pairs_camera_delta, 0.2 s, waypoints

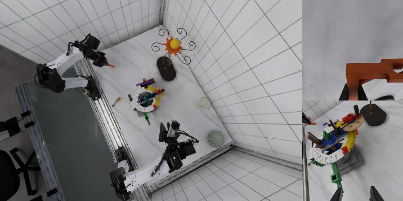R 80 140 729, -19 -70 69, 95 5 31, 38. L -340 -278 957, 28 11 95, 35 -94 1, 12. Camera 976, 0 -17 -98

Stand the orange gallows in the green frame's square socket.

R: position x=+0 y=+0 z=+0 rotation rx=+0.0 ry=+0.0 rz=-0.1 grip=-1 | L: position x=+10 y=-13 z=-58 rotation rx=+3.6 ry=-3.3 rz=+10.1 grip=-12
